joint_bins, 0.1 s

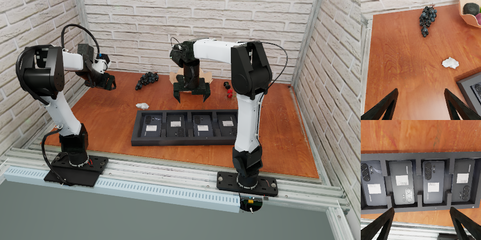R joints 44 97 86 -68 10 34, 272 -76 159, 25 0 -97, 16 -99 4, 92. L joints 9 75 48 -21 14 15, 357 321 144, 68 -13 -72, -18 -98 0, 77. Camera -601 -174 701, 80 13 -59, 16 -99 0

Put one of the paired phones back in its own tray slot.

128 128 128 128 128 128 255 128 128 128 128 128 128 214
